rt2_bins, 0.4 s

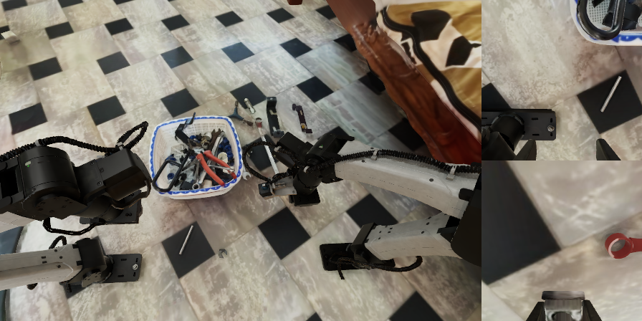R 158 -185 82, 2 2 -100, 100 6 2, 27. L 98 231 195, 20 1 -98, 0 -100 -1, 45. Camera -80 1 715, 50 -5 -87, -5 -100 3

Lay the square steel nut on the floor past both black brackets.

0 156 103 129 128 128 127 255 128 128 128 128 128 128 130
